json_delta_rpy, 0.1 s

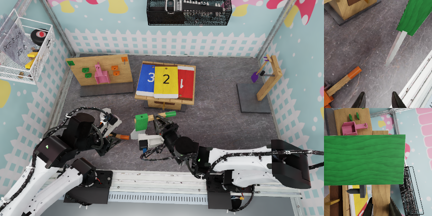R 188 15 255, 83 56 -3, 12 -13 98, 18. L 127 171 187, 39 -56 -73, -72 -68 14, 32. Camera -139 -19 922, 48 2 -87, 4 -100 0

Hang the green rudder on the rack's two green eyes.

{"right": {"grip": 0.00}, "left": {"position": {"x": 4.0, "y": -6.6, "z": 8.1}, "rotation": {"roll": -1.6, "pitch": -1.1, "yaw": -2.6}, "grip": 0.40}}
